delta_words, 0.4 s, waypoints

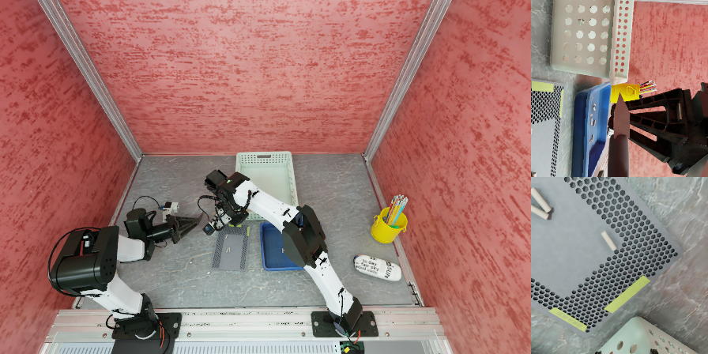R -122 791 454, -12 98 12, -70 -17 69, 25. L -251 779 435, 91 12 40, 11 -99 5, 10. Camera 888, 0 77 64, 100 0 0

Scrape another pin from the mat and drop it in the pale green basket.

R left 13 down 29 near 16 tipaway 2 ccw 16 tipright 2 L left 4 down 6 tipnear 1 ccw 2 close 10
